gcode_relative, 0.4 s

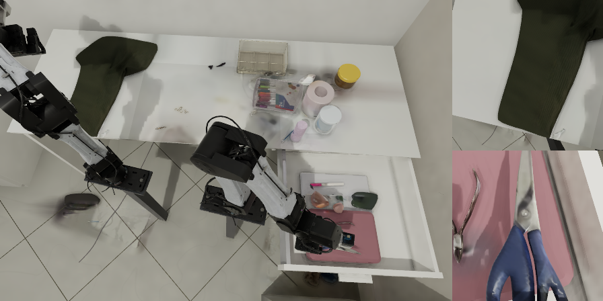R -48 -468 23, -2 -55 -83, -100 3 0, 48. L 195 439 319, 40 18 -90, 41 -91 0, 95. Camera -199 -221 877, 40 10 -91, 24 -97 0

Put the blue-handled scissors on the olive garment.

T1 G91 G1 X0.2 Y0.1 Z-0.3 A-0.1 B-0.2 C0.0 S4.2
